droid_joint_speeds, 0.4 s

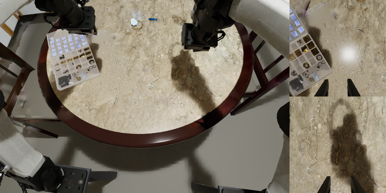R joints 26 124 119 -65 0 22, 450 -96 146, 31 14 -94, 8 -99 -13, 30. L joints -7 113 110 -64 0 -7, 463 250 191, 40 -5 -91, -1 -100 5, 29. Camera 53 -7 549, 44 10 -89, 11 -99 -6

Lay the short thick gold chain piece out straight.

[0.00, 0.00, 0.00, 0.01, 0.00, 0.00, 0.68, 0.00, 0.00, 0.00, 0.00, 0.00, 0.00, 0.70]
